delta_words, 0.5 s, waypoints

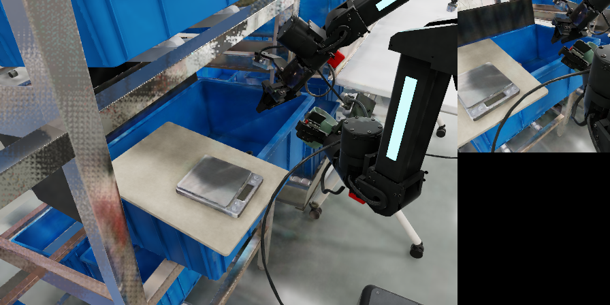R 91 459 751, -55 83 12, -58 -28 -77, 44. L 195 429 635, -11 12 99, -87 -49 -4, 69. Camera 610, 0 62 78, 100 0 0

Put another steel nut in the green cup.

R left 34 down 72 away 20 tipaway 3 ccw 1 tipright 7 open 1 L right 0 tipaway 0 close 7
